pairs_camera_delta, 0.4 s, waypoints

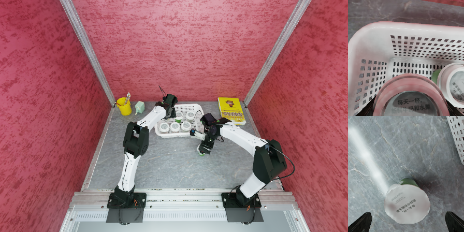R 184 181 867, -17 57 80, 39 -71 59, 93. L -50 -7 1005, -5 13 99, 99 -13 7, 72. Camera 891, 1 -63 -78

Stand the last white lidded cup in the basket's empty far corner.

R: position x=-3 y=-16 z=-18 rotation rx=+1.5 ry=+9.6 rz=+15.4 grip=+1 | L: position x=-1 y=-8 z=-3 rotation rx=+1.5 ry=-0.4 rz=-0.5 grip=-4
